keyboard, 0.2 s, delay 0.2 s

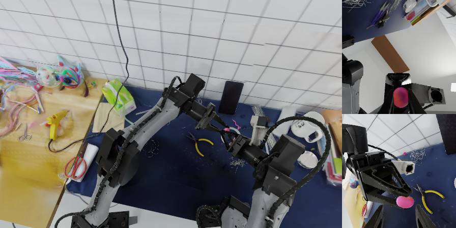R 189 597 230, -49 42 77, 71 70 7, 45. L 182 607 255, 84 23 -49, 53 -57 63, 21. Camera 819, 0 89 46, 100 0 0

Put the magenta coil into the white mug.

R> a1 f1 w2 x1 L> x4
